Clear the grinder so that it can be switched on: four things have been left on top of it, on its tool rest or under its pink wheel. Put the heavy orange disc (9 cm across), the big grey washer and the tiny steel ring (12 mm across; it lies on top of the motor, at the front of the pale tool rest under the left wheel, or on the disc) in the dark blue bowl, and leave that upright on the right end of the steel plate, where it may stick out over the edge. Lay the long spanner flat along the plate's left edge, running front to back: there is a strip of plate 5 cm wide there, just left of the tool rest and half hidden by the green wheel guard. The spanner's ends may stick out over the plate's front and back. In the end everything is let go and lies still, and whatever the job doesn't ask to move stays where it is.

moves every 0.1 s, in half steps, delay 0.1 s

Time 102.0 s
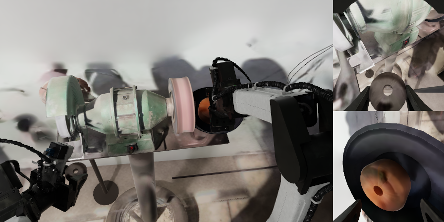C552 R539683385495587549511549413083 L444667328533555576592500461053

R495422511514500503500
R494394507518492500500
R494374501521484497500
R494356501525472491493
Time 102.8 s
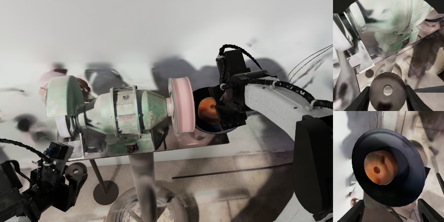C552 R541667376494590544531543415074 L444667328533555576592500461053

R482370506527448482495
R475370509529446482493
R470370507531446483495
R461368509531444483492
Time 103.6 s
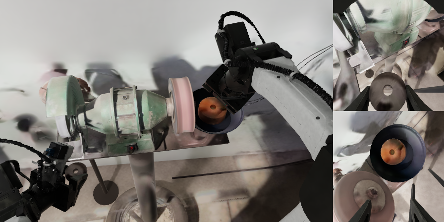C552 R535646372489590542575535444054 L444667328533555576592500461053

R444378509534448486494
R436382509534448486492
R434392511533450483495
R423408513529452482493
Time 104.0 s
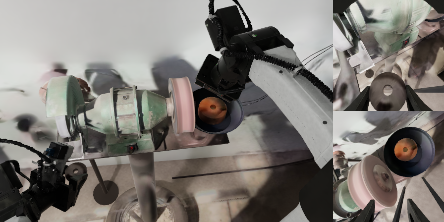C552 R527634370484589544590531469044 L444667328533555576592500461053

R418420517527454480495
R439436523526468484500
R441442523528476486495
R435446522528480486495
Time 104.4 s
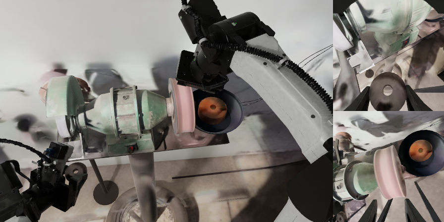C552 R515629369482589541597523492038 L444667328533555576592500461053

R418442524530478487500
R408448523529480489500
R412454522529484489500
R412456522529486489500
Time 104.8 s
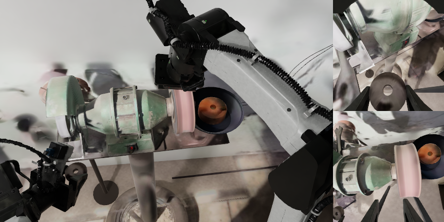C552 R502628367484590540599514507034 L444667328533555576592500461053

R439454524528492494500
R439460524528494496493
R435466524526494496493
R420466524528492496500
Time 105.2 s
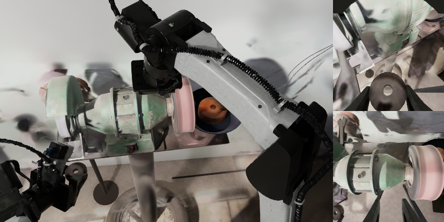C552 R492629367488590541599506516030 L444667328533555576592500461053

R416482525523494497500
R431490529519498498500
R446488537516502500500
R459480535518504502500
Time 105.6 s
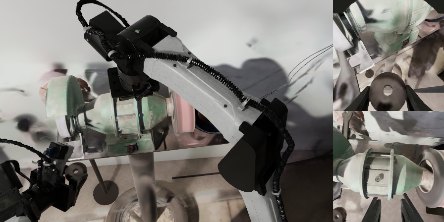C552 R480634367492591540597499523028 L444667328533555576592500461053

R466478531518504504500
R472478524515504506500
R473476527517504508500
R475478527516506510500
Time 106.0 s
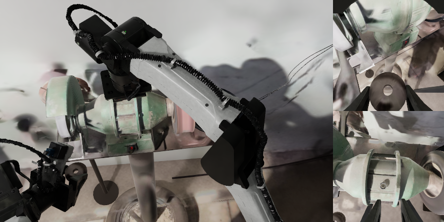C552 R478637368494592538597496523028 L444667328533555576592500461053

R477478525516506510500
R477474527518506512500
R477474527518506512500
R477474527519506515500
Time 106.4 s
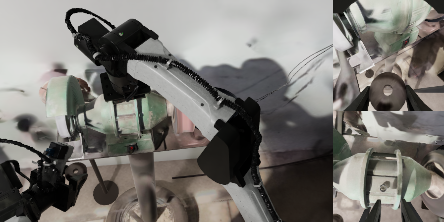C552 R477639368496593537597495524028 L444667328533555576592500461053

R477476529517506514500
R477478529517506514500
R474474531519506515500
R474474531519506515500
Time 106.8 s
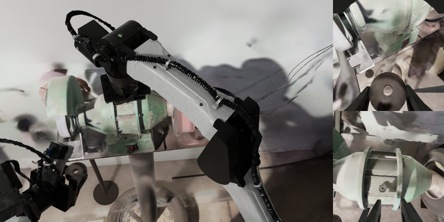C552 R478640368497593536597494524028 L444667328533555576592500461053

R474474531519506515500
R474474531519506515500
R474474531519506515500
R477474529519506515500
R479476526516504512500
R485480519512502509500
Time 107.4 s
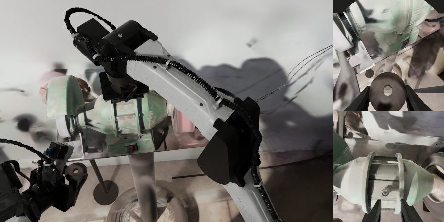C552 R476639370495592539597496522028 L444667328533555576592500461053

R489480514510502509500
R489480514510502509500
R489482512510502509500
R491482512509502506500
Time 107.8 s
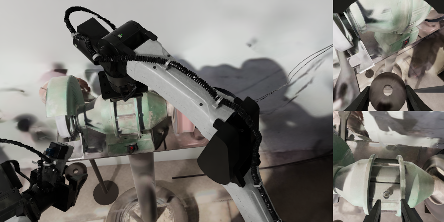C552 R476639371494591540597497522028 L444667328533555576592500461053

R491480510509502506500
R491476510508502508500
R491476510508502508500
R491476510508502508500
R491476510508502508500
R491476510508502508500
R491480510508502508500
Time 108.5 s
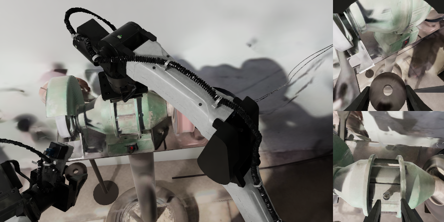C552 R476640371494591540598497522028 L444667328533555576592500461053

R490484508509500506500
R492490506507500506500
R495496503505500503500
R498500500
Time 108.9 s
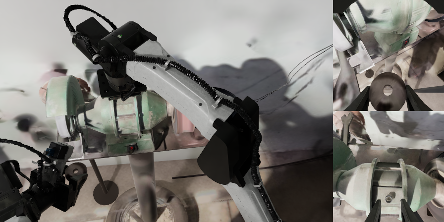C552 R474639372492590543598498521028 L444667328533555576592500461053

R499500496
R499496496
R499494494
R499492494
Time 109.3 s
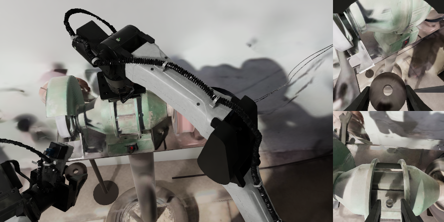C552 R474642373493590542598497521028 L444667328533555576592500461053

R499490494
R499486494505498505500
R502486492505498505500
R502490492
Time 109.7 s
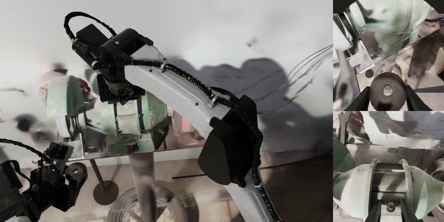C552 R474643373493590543598498521028 L444667328533555576592500461053

R502492492
R502494492
R504496493
R504498491
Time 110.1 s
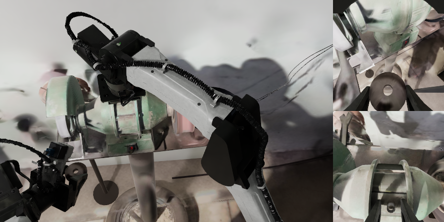C552 R474643373492590544598499521028 L444667328533555576592500461053

R504500491
R504500491
R504500491
R504500491
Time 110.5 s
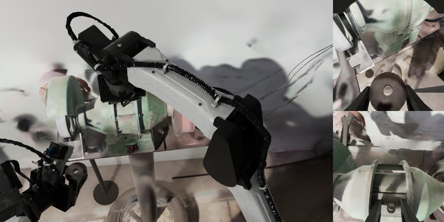C552 R473643373491589544598499521028 L444667328533555576592500461053

R505500489
R505500489
R505500489
R505500489
R505500489
R505500489
R505500489
R505500489
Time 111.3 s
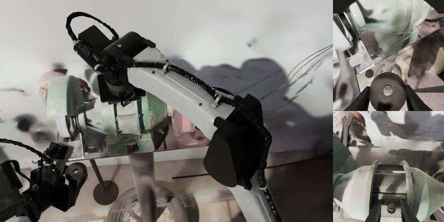C552 R473643373491589545598500521028 L444667328533555576592500461053

R505500489
R504500491
R504500493
R503500495
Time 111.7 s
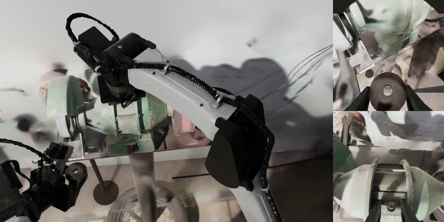C552 R474643372491589545598499521028 L444667328533555576592500461053

R503500495
R503500495
R503500495
R503500495
R503500495
R503500495
R503500495
R503500495
R503500497
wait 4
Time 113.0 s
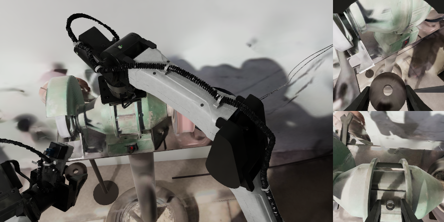C552 R474643372492589545598499521028 L444667328533555576592500461053

R500500500498500500485
R498500500498500500485
R498500500500500500492
R497498503
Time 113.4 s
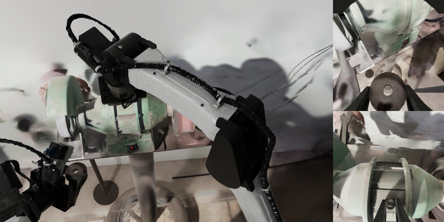C552 R474643372492589544598499521014 L444667328533555576592500461053

R495498503
R497498503
R497498503500500502494
R495498503500500502494
R495498503
R495498503
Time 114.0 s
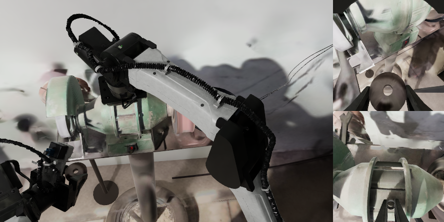C552 R474643372492589544598499521010 L444667328533555576592500461053

R495498503
R495498503
R495498503
R495498503
R495498503
R495498503
R495498505
R494498507
R494500507
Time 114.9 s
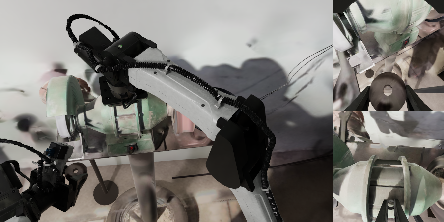C552 R475643371492590543598498521010 L444667328533555576592500461053

R494502507
R494502507
R496502507
R494502507
R494502507
R496502509
R496502507
R494494507
R496484507
R501468506506500501500
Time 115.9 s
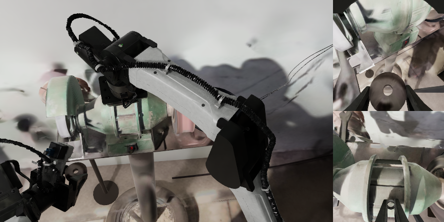C552 R475642371492590543598499521010 L444667328533555576592500461053

R505462505506500501500
R518466502504498499500
R530460503
R547456503503494497500
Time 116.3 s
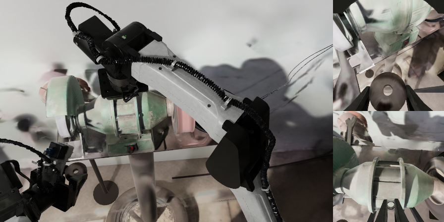C552 R475636370490589544598500522010 L444667328533555576592500461053

R561442502504492501500
R581438505505490503500
R591444505504488501500
R567466504502488500500
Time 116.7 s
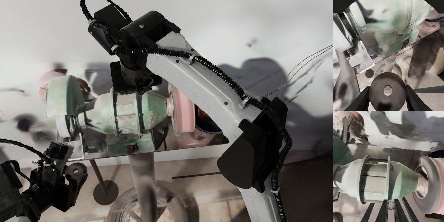C552 R485630370490590543597499524010 L444667328533555576592500461053

R559484510500486498500
R566502509495484495500
R563502511495486497500
R574492516498486500500
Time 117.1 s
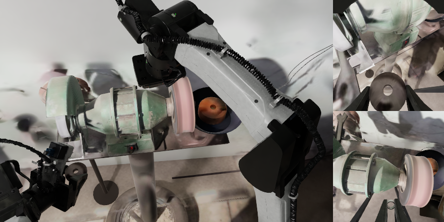C552 R496627371490591541596498528010 L444667328533555576592500461053

R577488512498484500500
R576492510498484500500
R577498512496482499500
R578508510494482499500
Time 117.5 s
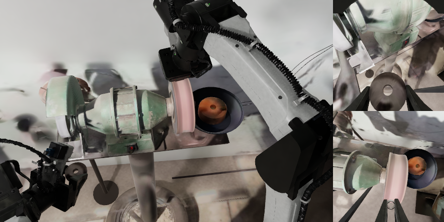C552 R510626374489592538595498531010 L444667328533555576592500461053

R580512511494480499500
R578520510494480499500 L512504503498498501490
R576526510494478499500 L521506505495498503490
R571532511496478499500 L527510508493496504490
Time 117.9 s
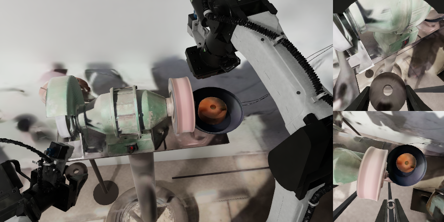C552 R524628376489594533594498535010 L445667328534556576592499460053

R545522509500480500500 L513506505497494505490
R540528514502480500500 L518506510496488507490
R540532520503480503500 L529508515496486509490
R552544525501480502500 L545512517496486509490
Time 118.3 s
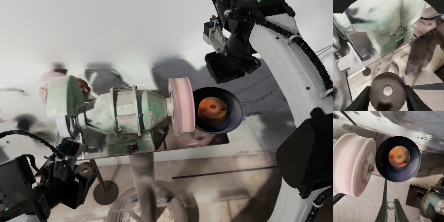C552 R535635376489596525591499542010 L453668329535560572591498458053

R541532526506486501500 L523512514498484508490
R535540527506484501500 L515508516500478508490
R531556526505484503500 L519502523502476509490
R537570525501482502500 L535498525504476507490
